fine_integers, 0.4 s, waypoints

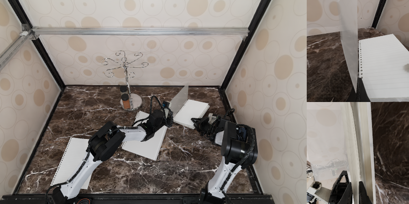R 421 -309 59, 74 56 -38, -31 -21 -93, 12. L 470 -183 61, 72 -63 -29, -61 -78 17, 2. Camera -124 -57 886, 64 -2 -77, -1 -100 1
42084,-30872,5908,-17847,9109,-5930,1192,47042,-18331,6143,20988,-5806,14581,170

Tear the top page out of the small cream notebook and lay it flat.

42134,-30699,4136,-17885,9169,-5807,0,47230,-18225,6151,21012,-5795,14584,0
